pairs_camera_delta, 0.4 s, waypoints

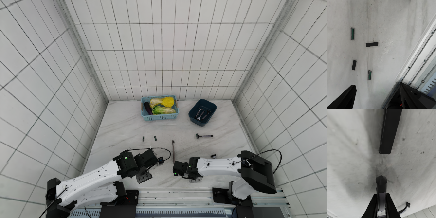R 188 378 817, 24 38 89, -6 -91 41, 12. L -95 321 716, 14 45 88, 38 80 -47, 61. Camera 892, -1 -65 -76

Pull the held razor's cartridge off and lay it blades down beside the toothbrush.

R: position x=-6 y=+2 z=+3 rotation rx=-0.7 ry=+1.0 rz=-0.1 grip=-12 | L: position x=-8 y=-4 z=+1 rotation rx=+4.8 ry=+3.5 rz=+3.0 grip=+1
